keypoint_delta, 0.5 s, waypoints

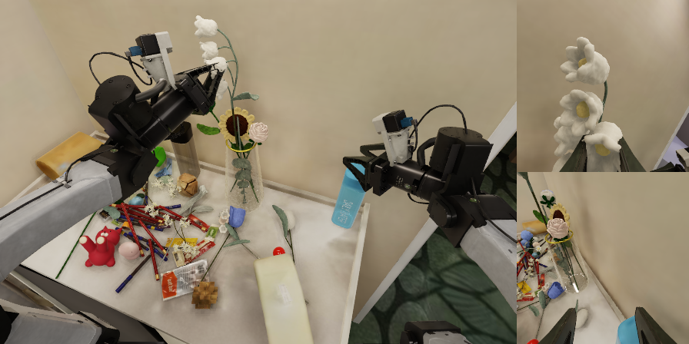R 205 418 439, -59 27 76, 79 2 61, 55. L -80 263 506, 63 -28 72, 59 -43 -68, 26. Camera 704, 0 73 68, 100 0 0

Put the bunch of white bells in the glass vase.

R500500500496500497503501502 L494584520514523494526524485
